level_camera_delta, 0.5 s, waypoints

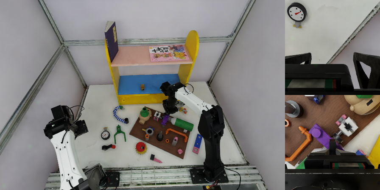R 161 760 484, -4 100 2, -32 -3 95, 14. L -363 660 304, -23 91 34, -87 -3 -50, 73. Camera 877, -1 76 65, 100 2 0

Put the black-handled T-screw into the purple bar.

R507508494494512496486 L501500500500500499501
